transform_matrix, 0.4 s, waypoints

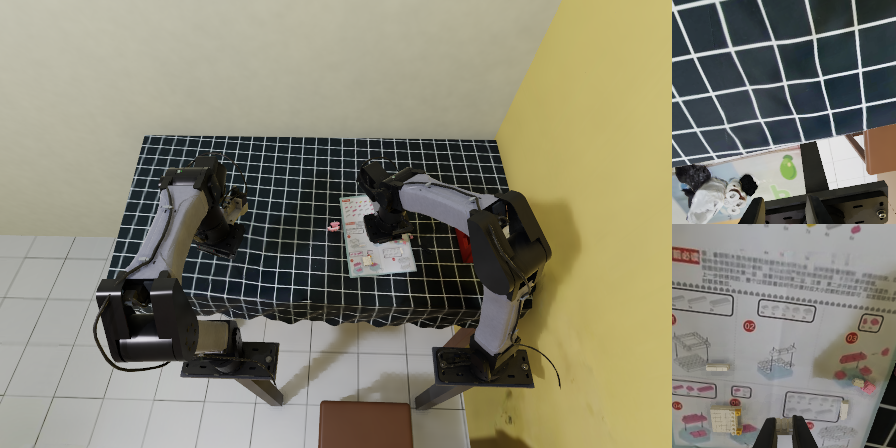R 295 -68 52, 11 2 -99, 26 -97 1, 11. L 201 292 137, -1 0 -100, -26 -97 0, 26. Camera -174 30 879, 52 2 -85, 3 -100 -1
right matrix: 0.959 0.262 0.109 0.295 0.260 -0.965 0.024 -0.068 0.111 0.005 -0.994 0.052; gripper: 0.011
left matrix: 0.967 -0.255 -0.010 0.201 -0.255 -0.967 -0.002 0.292 -0.010 0.004 -1.000 0.137; gripper: 0.026

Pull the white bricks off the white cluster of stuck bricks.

right matrix: 0.854 0.237 0.463 0.305 0.215 -0.971 0.102 -0.062 0.474 0.012 -0.880 0.056; gripper: 0.010
left matrix: 0.967 -0.255 -0.010 0.201 -0.255 -0.967 -0.002 0.292 -0.010 0.005 -1.000 0.137
